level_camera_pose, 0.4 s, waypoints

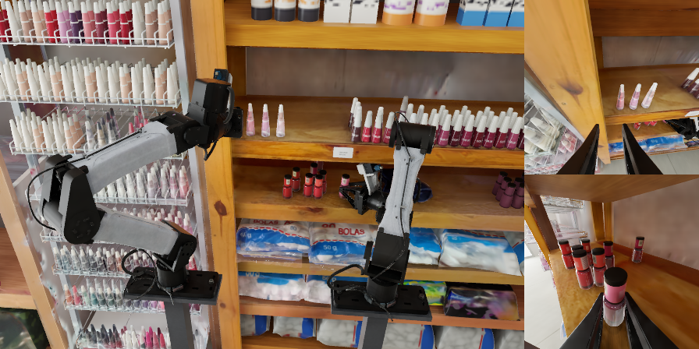R 248 715 1080, -72 7 69, 69 2 73, 27. L -78 437 976, 18 26 95, 98 -1 -18, 32. Camera 749, 0 53 85, 100 0 0
R562679520428507569569502573027 L480609494518526595598499482032

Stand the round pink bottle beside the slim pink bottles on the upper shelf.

R567676500427507568569499573017 L480609494518526595598500482033
